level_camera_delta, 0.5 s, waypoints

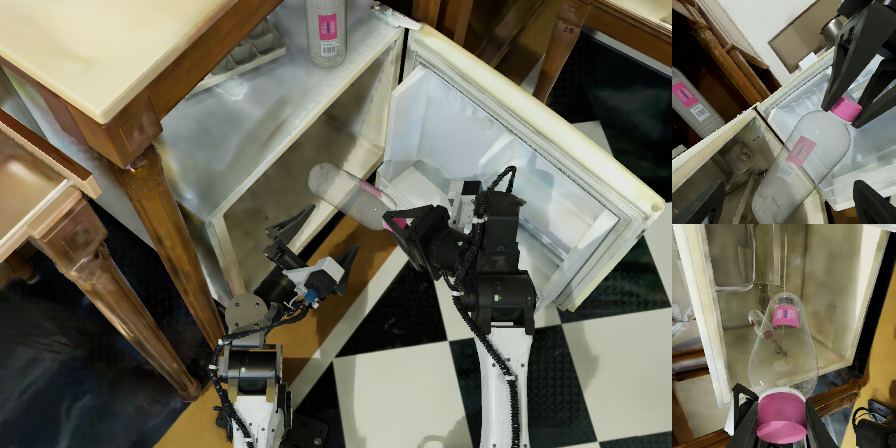R 86 924 467, -70 41 59, 35 91 -23, 29. L -8 932 459, 65 -21 73, 68 60 -43, 90. Camera 1325, 0 89 45, 100 0 0

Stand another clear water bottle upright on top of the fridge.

R518468486508502492471 L505516533549506534501
